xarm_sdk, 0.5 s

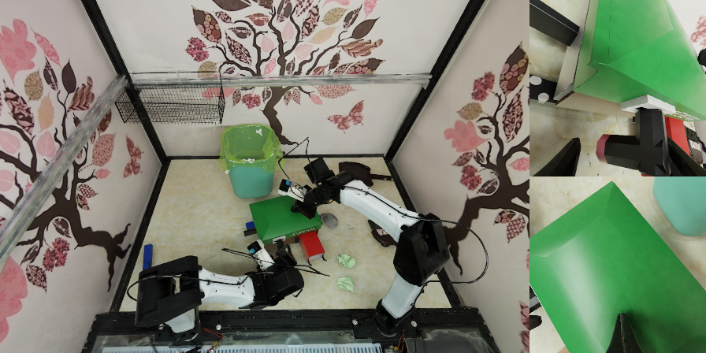R 336 -42 158, 15 52 -84, 94 -34 -5, 0. L 207 17 80, 86 -21 -47, 20 -72 67, 75. Camera -124 62 889, 64 0 -76, -2 -100 -1
right.set_servo_cartesian([336.2, -42.0, 158.0, -176.9, -32.9, 68.1])
right.set_gripper_position(0)
left.set_servo_cartesian([206.7, 17.1, 80.2, 125.4, -35.1, 54.2])
left.set_gripper_position(691)

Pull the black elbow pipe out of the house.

right.set_servo_cartesian([337.3, -47.7, 131.5, -176.9, -28.9, 66.6])
left.set_servo_cartesian([206.4, 16.7, 89.5, 108.4, -21.1, 62.4])
left.set_gripper_position(696)
